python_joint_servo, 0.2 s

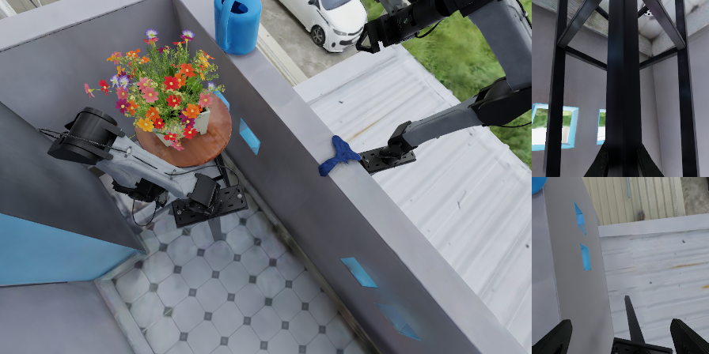R joints 34 75 96 -86 11 20, 233 -187 301, 45 8 -89, 19 -98 1, 89. L joints 57 140 31 14 46 -84, 199 396 -153, 57 -44 -69, 60 80 -2, 21. Camera -194 317 777, 28 -23 -93, -31 -94 14
right.servo_j([0.597, 1.317, 1.684, -1.502, 0.188, 0.356])
right.gripper.move(0.089)
left.servo_j([1.003, 2.443, 0.536, 0.244, 0.808, -1.469])
left.gripper.move(0.021)

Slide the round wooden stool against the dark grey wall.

right.gripper.move(0.090)
left.servo_j([1.131, 2.387, 0.661, 0.056, 0.877, -1.328])
left.gripper.move(0.000)
